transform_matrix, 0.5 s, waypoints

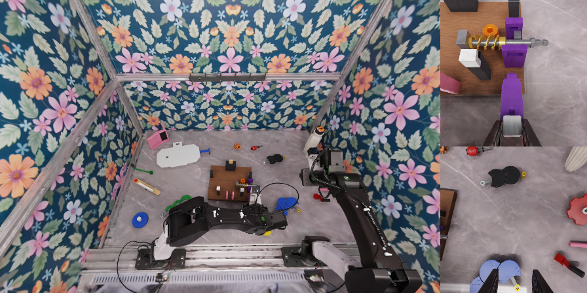R 271 -309 210, 57 1 -82, 1 -100 0, 32. L 195 -88 79, 71 -5 -70, -8 -100 -2, 21. Camera -119 62 883, 64 -1 -77, -1 -100 0
right matrix: 0.819 0.014 0.574 0.271 0.010 -1.000 0.011 -0.309 0.574 -0.003 -0.819 0.210; gripper: 0.032
left matrix: 0.700 -0.082 0.709 0.195 -0.070 -0.996 -0.047 -0.088 0.711 -0.017 -0.703 0.079; gripper: 0.021

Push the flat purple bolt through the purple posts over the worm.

right matrix: 0.818 0.015 0.574 0.271 0.010 -1.000 0.011 -0.309 0.575 -0.003 -0.818 0.210
left matrix: 0.694 -0.081 0.715 0.217 -0.059 -0.997 -0.056 -0.093 0.718 -0.003 -0.696 0.084; gripper: 0.001
